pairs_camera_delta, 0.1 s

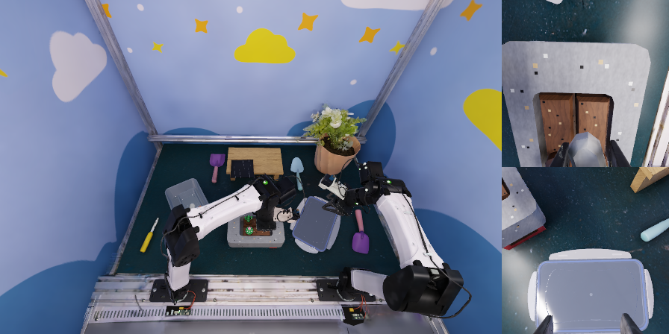R 289 133 771, -50 28 82, 52 -66 54, 47. L 55 213 759, 7 61 79, 2 79 -61, 27. Camera 880, 2 -63 -78

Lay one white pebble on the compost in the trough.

R: rotation rx=-0.1 ry=+0.0 rz=+0.0 grip=+1 | L: position x=+2 y=+6 z=-5 rotation rx=-1.6 ry=+1.0 rz=+0.4 grip=-5
